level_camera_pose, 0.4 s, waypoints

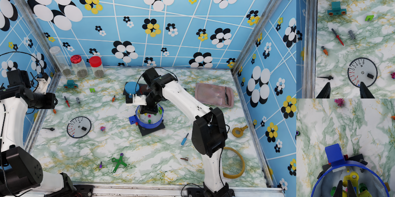R -23 754 438, -45 89 -4, -8 1 100, 7. L -428 681 444, 1 87 50, 100 0 -2, 42. Camera 884, 1 83 56, 100 -1 0
R494688360455589496492501600007 L393670361501587550600500498042

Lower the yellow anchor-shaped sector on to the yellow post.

R494690357451587494488500599000 L393670361501587550600500498043
